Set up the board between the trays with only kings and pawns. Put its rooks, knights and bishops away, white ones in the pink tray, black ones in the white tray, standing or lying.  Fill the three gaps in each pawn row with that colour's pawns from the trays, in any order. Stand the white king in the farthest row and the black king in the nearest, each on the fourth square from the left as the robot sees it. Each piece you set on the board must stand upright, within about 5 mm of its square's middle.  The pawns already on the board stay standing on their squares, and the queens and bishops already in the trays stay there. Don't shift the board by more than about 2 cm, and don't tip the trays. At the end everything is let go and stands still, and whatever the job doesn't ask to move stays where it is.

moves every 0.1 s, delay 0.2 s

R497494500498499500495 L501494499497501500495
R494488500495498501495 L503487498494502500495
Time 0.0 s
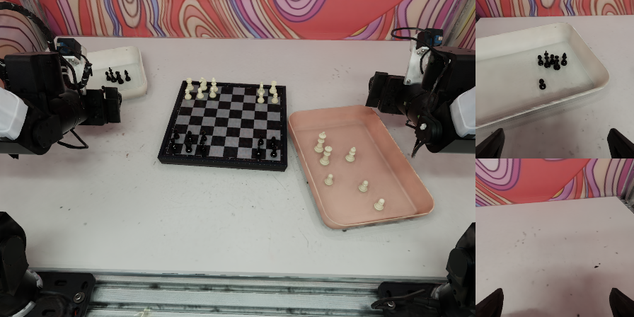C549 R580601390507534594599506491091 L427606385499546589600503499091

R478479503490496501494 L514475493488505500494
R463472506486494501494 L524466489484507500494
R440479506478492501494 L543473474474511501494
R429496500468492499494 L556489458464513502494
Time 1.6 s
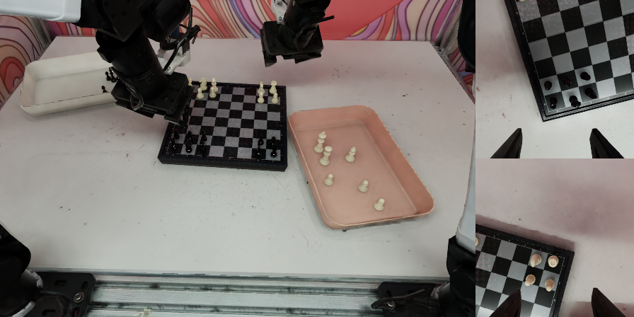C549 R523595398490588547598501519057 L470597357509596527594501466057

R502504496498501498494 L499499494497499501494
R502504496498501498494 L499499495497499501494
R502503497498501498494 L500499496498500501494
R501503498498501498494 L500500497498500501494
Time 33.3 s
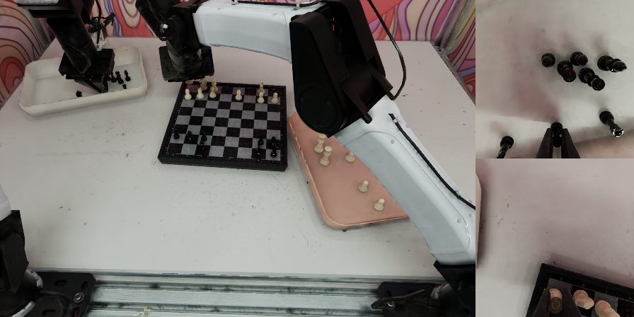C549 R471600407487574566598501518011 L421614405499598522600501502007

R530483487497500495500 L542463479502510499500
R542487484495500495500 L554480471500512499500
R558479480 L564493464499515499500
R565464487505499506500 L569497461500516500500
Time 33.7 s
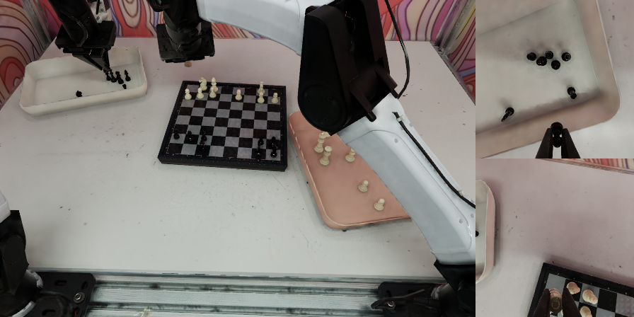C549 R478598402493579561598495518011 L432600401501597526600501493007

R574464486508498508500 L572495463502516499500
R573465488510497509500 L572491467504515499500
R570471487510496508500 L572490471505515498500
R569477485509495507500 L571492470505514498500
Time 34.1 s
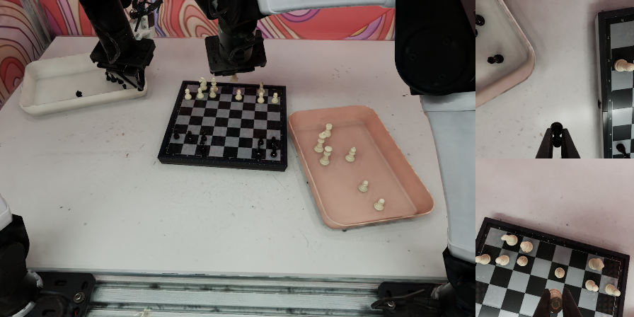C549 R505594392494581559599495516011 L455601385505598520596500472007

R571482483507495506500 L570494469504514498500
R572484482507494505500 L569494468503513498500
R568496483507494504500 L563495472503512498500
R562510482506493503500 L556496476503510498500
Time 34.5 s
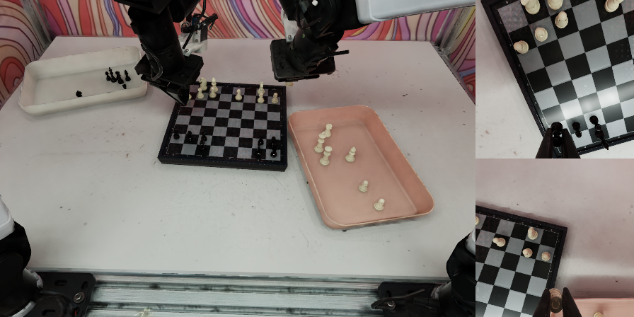C549 R533592383492579561599499515011 L479601372510597520589500454007

R547530486505492502500 L544507486503507498500
R536542490505492502500 L536518493503505498500
R517540498507492502500 L524529500502502499500
R506532504508493502500 L515536502
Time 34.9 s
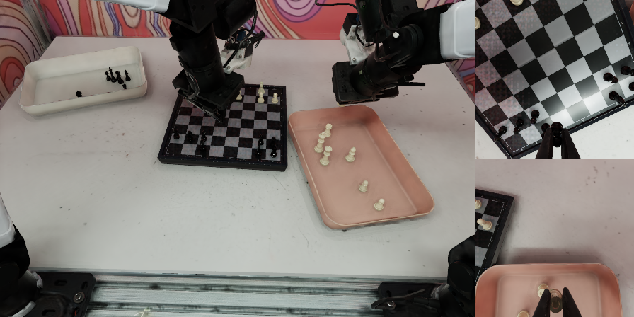C549 R554603374492580559599499514011 L494602362514597520582500443007

R496519511509493502500 L508531503
R494511512509495502500 L506524504
R495502511508496502500 L507512506503500498500
R497497509507497502500 L507507506503500498500
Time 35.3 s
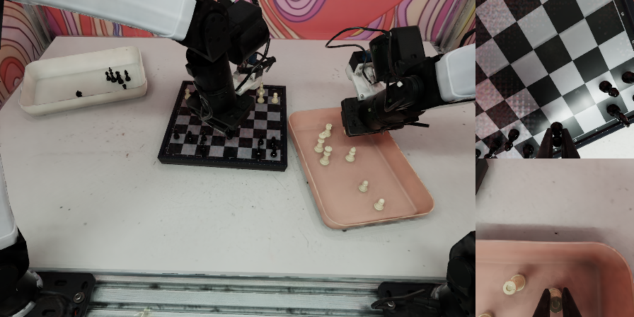C549 R557614373489579560598500518011 L496611361513597519582500443007

R498496507505498502500 L505506504
R499498504504498501500 L504506502
R499500502503498501500 L503506501
L503505501
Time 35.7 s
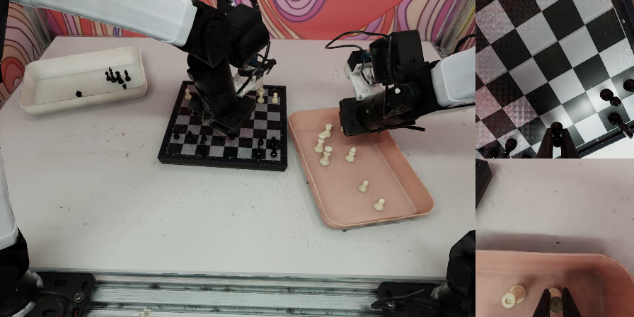C549 R556614375488576563598500519011 L497611362514597521582500443007

L503505501
L501504501
L500503500
hold
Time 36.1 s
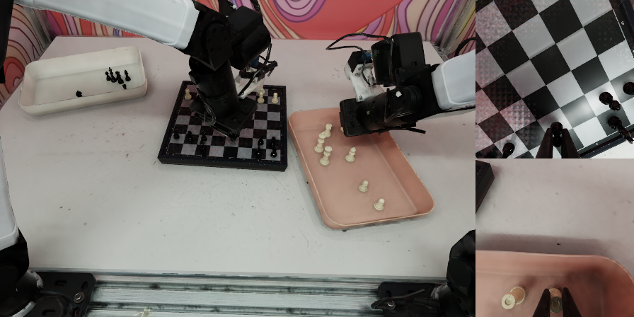C549 R556614375487575565598500520011 L498612362515597521582500443007

hold
hold
hold
R500502499 L499501500
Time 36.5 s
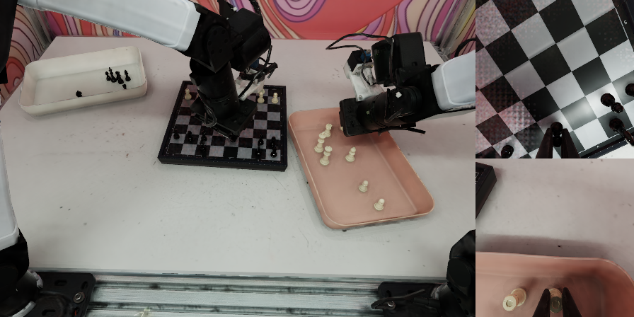C549 R556614376486575565598500521011 L498613362514597521582500443007

R500504499 L499502500
R500504499499500500514 L499502500500500500514
R500502500500500500514 L499501500500500500511
R499499501500500500509 L499500501500500500506
R499499501
R500499501
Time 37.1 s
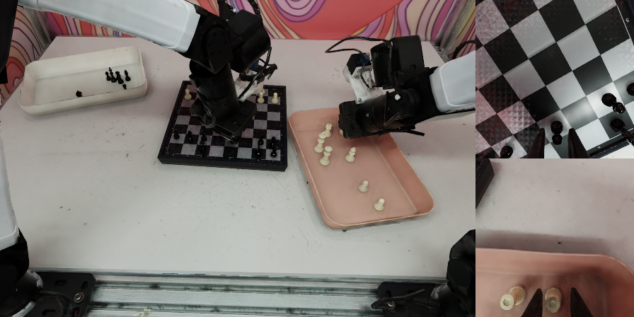C549 R556615375486575564598500521024 L497613362514597521582500443018

hold
R500489501 L499494500
R500479501 L500488500
R500465500 L500474500
R499452500501500500500 L500461501
R500461487497501499495 L500457502
R501479472490501497495 L497460500500499499500
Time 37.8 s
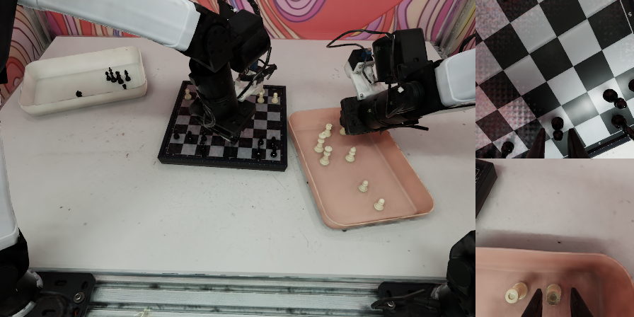C549 R556608375486575565598500521024 L497611362513597520582501443018

R503497447481502495500 L486470494498498501500
R503503431474503494500 L480477491496497502500
R505502422472504493500 L471484488494496503500
R508503419471505493500 L465487487493495503500
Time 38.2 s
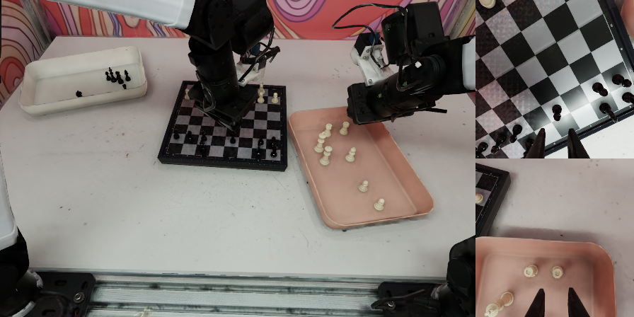C549 R555603365487582556598501522020 L496605361511598518582501443018

R509514428474506493500 L467497486493495503500
R510524437477506493500 L472505485493497502500
R510526454483505494500 L483506488495498501500
R510524466487505495500 L491503492497499499500
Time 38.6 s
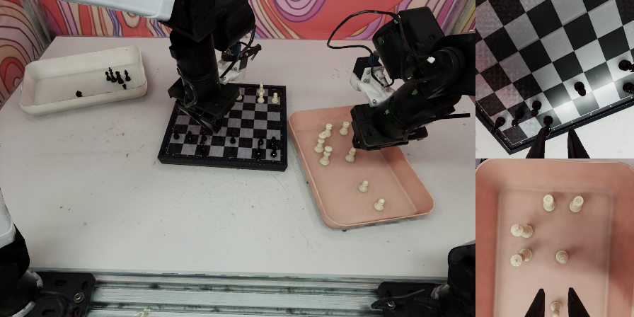C549 R554605346490593537598502520020 L486606359505599513585502448018

R508513480493504496500 L497495497
R505506488496503497500 L500492499500500497500
R505503491497502497500 L500491500500500497500
R505502492497502497500 L500490500
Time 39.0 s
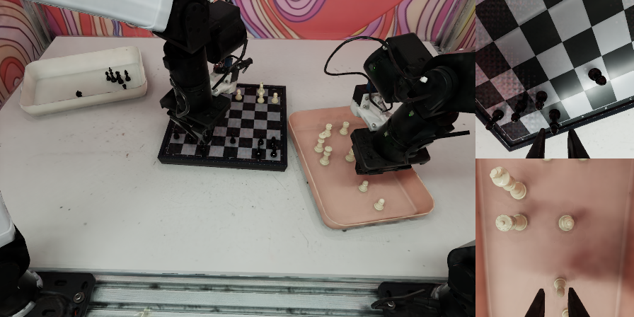C549 R555610339493596528598502518020 L484609357503599510585503448018

R505502492497501497500 L500490500
R505503492497501497500 L500490500
R504502493497501498500 L500491500
R503502494 L500492500
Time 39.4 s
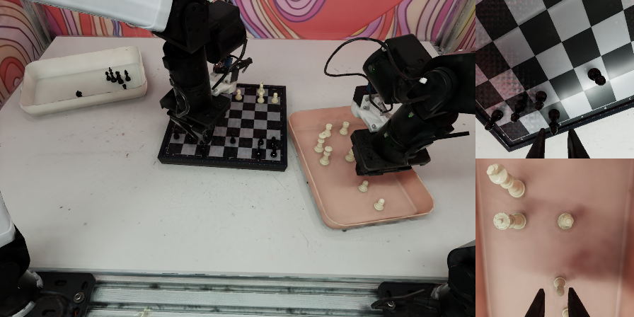C549 R555611339494596528599501517020 L484608357504599510586502448018

R502501496 L500496499
R501501497
hold
hold
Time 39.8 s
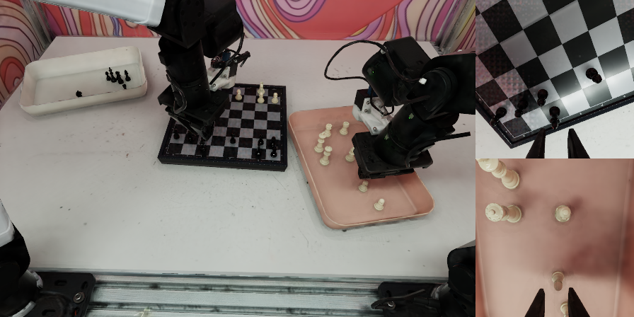C549 R556611337496597526599500516020 L484606357506599510586501448018

hold
R499499501
R499499501
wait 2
R501504501 L500504501
R502509502 L500510502
R502514502 L500515501
R500515504 L499520500
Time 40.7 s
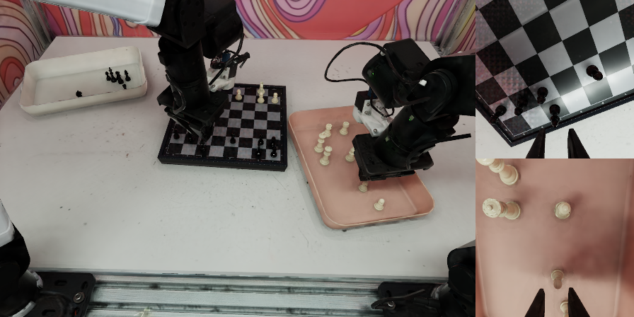C549 R557612336496597525599500516020 L484606357505599510586501448018

R499513505 L498522498
R499509506 L497521498
R498505506 L498517499
R499503506 L498516498
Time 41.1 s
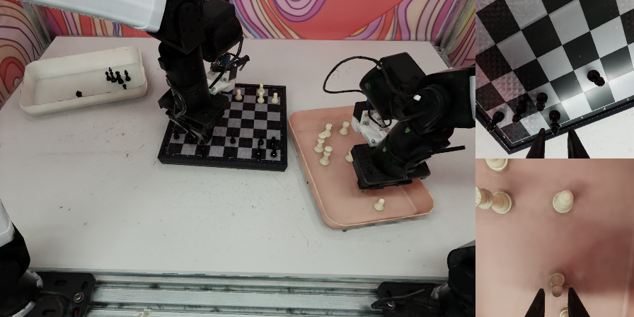C549 R557616336496597524599500516020 L484608357507599512586500448018

R499502504 L497516497
R500502503 L497516496498500502500
R500502503 L496516495497500502500
R500502502 L496515495497500502500
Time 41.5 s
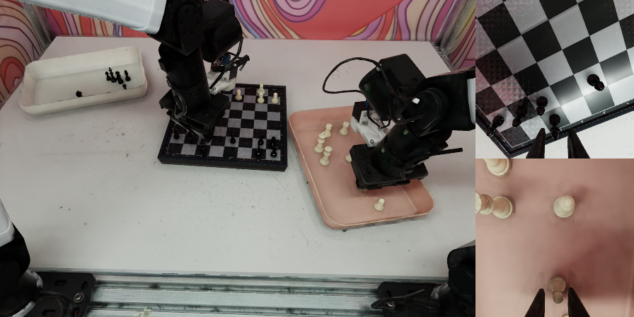C549 R556617337496597526599500516020 L484609358508599513586500448018

R500502502 L497513496498500502500
L498508498
L499504499
hold
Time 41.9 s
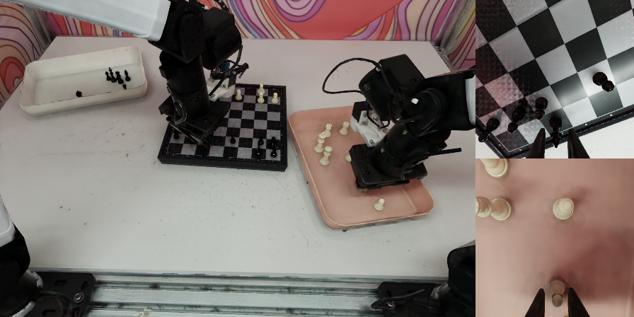C549 R557617337496596526599500516020 L483612357506599511586501448018

hold
hold
hold
R500500500500500500495 L500500499499500500495
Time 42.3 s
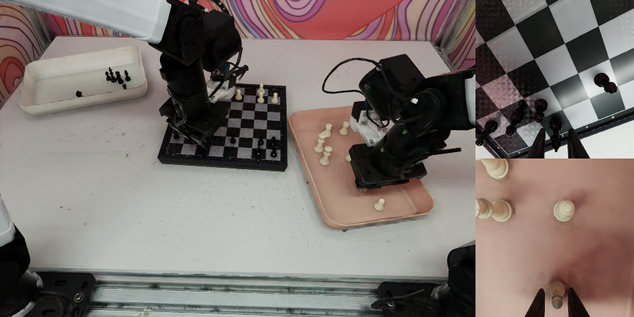C549 R556617337495596526599500517020 L483612357506599511586501448018

R500500500500500500495 L500500500499500500495
R500500500500500500494 L500500500499500500494
R500500500500500500494 L500500500500500501495
R500500500500500500495 L500499500500500500495
R500500500500500500495 L500498500500500500495
